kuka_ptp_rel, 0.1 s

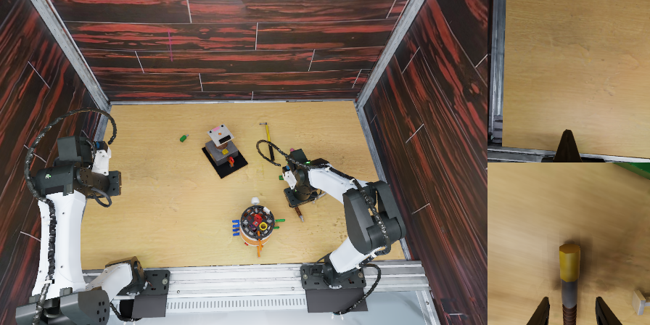R joints 18 94 51 -46 -2 -1, 249 -221 24, 0 2 -100, 33 -94 -2, 41. L joints 11 64 71 -75 3 6, 230 344 231, 38 3 -93, 8 -100 0, 0. Camera -108 -8 936, 50 -3 -86, -3 -100 1

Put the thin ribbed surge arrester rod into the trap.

R: PTP_REL {A1 0.08, A2 -0.09, A3 -0.05, A4 0.01, A5 0.07, A6 0.06}
R: GRIP(35.5)
